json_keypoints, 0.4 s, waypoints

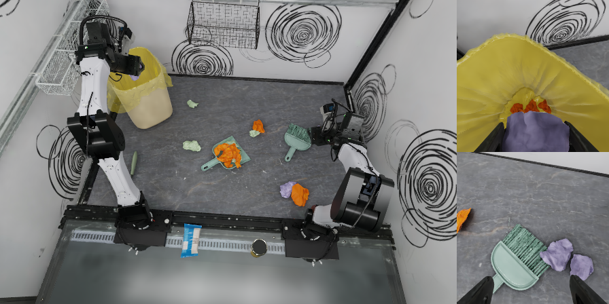R 367 -341 138, 74 20 -65, 26 -97 0, 72. L 510 375 285, 66 -16 -73, -21 -98 2, 54. Camera -198 -13 945, 48 2 -88, 6 -100 1
{"right": {"points": [278.7, -364.9, 215.6, 355.3, -296.6, 138.2, 379.2, -385.5, 138.1]}, "left": {"points": [430.5, 393.6, 373.2, 502.2, 338.9, 285.8, 517.8, 411.0, 284.7]}}

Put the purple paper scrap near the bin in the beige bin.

{"right": {"points": [278.7, -364.9, 215.6, 355.2, -296.2, 138.2, 379.3, -385.9, 138.1]}, "left": {"points": [425.3, 391.1, 385.7, 504.0, 355.5, 300.8, 511.5, 388.4, 300.6]}}
